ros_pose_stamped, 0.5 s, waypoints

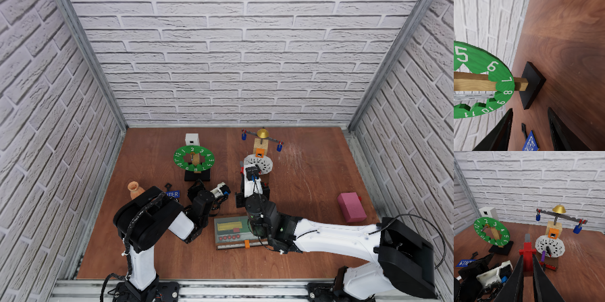R 302 -7 242, 97 19 -16, 20 -98 3, 13. L 373 156 53, 92 7 -37, -32 -37 -87, 52. Camera -108 50 896, 62 0 -79, 0 -100 0
right_pose: {position: {x: 0.3019, y: -0.0073, z: 0.2417}, orientation: {x: -0.756, y: -0.085, z: -0.646, w: 0.055}}
right_gripper: {position: 0.0127}
left_pose: {position: {x: 0.3729, y: 0.1563, z: 0.0526}, orientation: {x: -0.697, y: 0.448, z: -0.446, w: 0.337}}
left_gripper: {position: 0.0520}

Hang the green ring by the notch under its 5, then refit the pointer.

right_pose: {position: {x: 0.3025, y: -0.0047, z: 0.2561}, orientation: {x: -0.749, y: -0.076, z: -0.655, w: 0.067}}
right_gripper: {position: 0.0000}
left_pose: {position: {x: 0.3889, y: 0.1443, z: 0.0906}, orientation: {x: -0.666, y: 0.320, z: -0.554, w: 0.383}}
left_gripper: {position: 0.0522}
